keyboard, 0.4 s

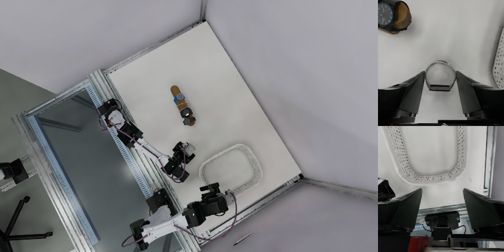R 132 1186 -203, 52 83 20, 36 0 -93, 85. L 5 1331 32, 56 55 62, 73 2 -68, 64. Camera 1397, 1 99 12, 100 -1 0

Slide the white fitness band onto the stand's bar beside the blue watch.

L> a26 r55 w37 k9 q6 j1 x14
